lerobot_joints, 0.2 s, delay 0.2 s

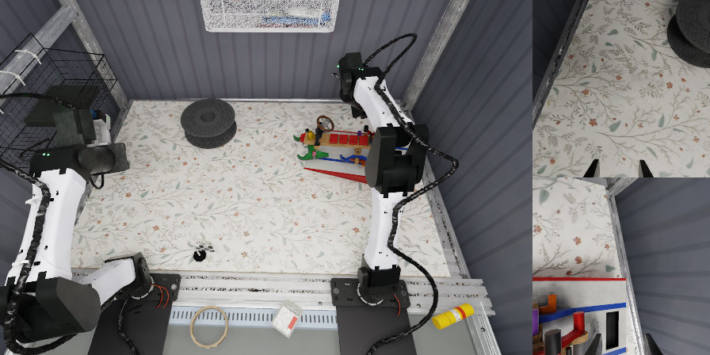R joints 6 122 115 -59 46 0, 499 -372 193, 36 -69 -64, -21 -72 66, 30. L joints 12 57 61 -54 0 -1, 266 360 226, 63 14 -76, 21 -98 0, 28. Camera -189 -47 818, 56 3 -83, 3 -100 -1
{"right_j1.pos": 6.4, "right_j2.pos": 121.9, "right_j3.pos": 115.0, "right_j4.pos": -59.2, "right_j5.pos": 45.8, "right_j6.pos": -0.4, "right_grip.pos": 32, "left_j1.pos": 11.6, "left_j2.pos": 57.4, "left_j3.pos": 61.3, "left_j4.pos": -54.1, "left_j5.pos": -0.1, "left_j6.pos": -0.6, "left_grip.pos": 30}

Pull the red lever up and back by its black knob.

{"right_j1.pos": 6.5, "right_j2.pos": 121.9, "right_j3.pos": 119.9, "right_j4.pos": -66.0, "right_j5.pos": 47.2, "right_j6.pos": -0.2, "right_grip.pos": 32, "left_j1.pos": 11.6, "left_j2.pos": 57.4, "left_j3.pos": 61.3, "left_j4.pos": -54.1, "left_j5.pos": -0.1, "left_j6.pos": -0.6, "left_grip.pos": 31}
